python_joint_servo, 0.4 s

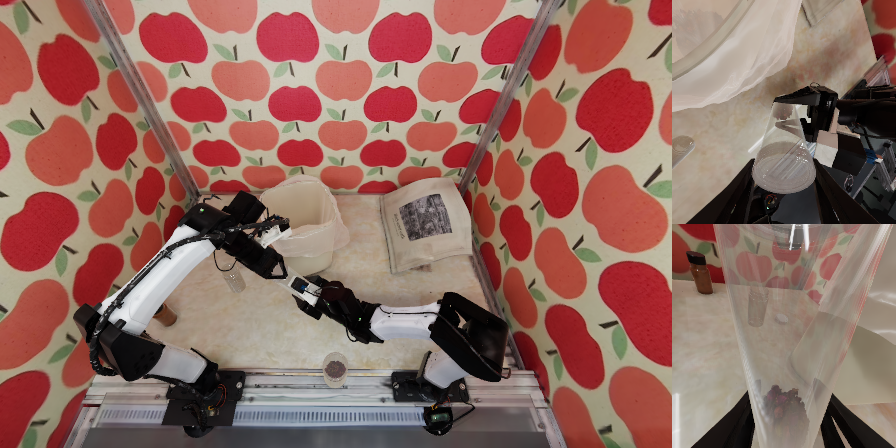R joints 61 85 33 32 8 -16, 228 54 133, 58 73 -35, 81 -49 32, 54. L joints -28 83 90 -81 23 3, 221 109 244, 2 -46 -89, -58 -73 36, 55. Camera -146 -42 877, 64 0 -77, 1 -100 1
right.servo_j([1.066, 1.492, 0.581, 0.552, 0.148, -0.278])
right.gripper.move(0.054)
left.servo_j([-0.493, 1.451, 1.573, -1.416, 0.403, 0.048])
left.gripper.move(0.055)

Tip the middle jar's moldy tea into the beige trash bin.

right.servo_j([1.057, 1.455, 0.579, 0.515, 0.150, -0.281])
right.gripper.move(0.039)
left.servo_j([-0.487, 1.452, 1.581, -1.416, 0.411, 0.048])
left.gripper.move(0.043)
